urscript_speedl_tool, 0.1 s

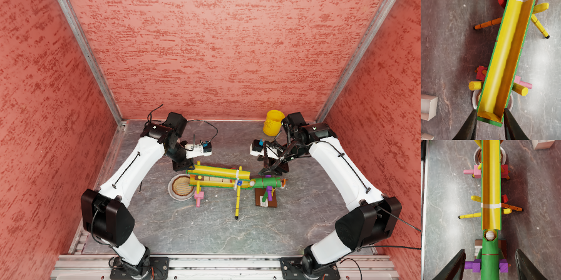R 192 647 407, -58 81 6, 9 -1 100, 53. L -66 672 429, 39 91 15, 19 8 -98, 31. Camera 883, 1 77 63, 100 -1 0

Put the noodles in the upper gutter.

speedl(in_tool([0.000, 0.000, 0.000, 0.00, 0.00, 0.00]), a=5) # right
rq_move(110) # right
speedl(in_tool([-0.035, -0.008, -0.075, 0.00, 0.00, 0.00]), a=5) # left
rq_move(174) # left
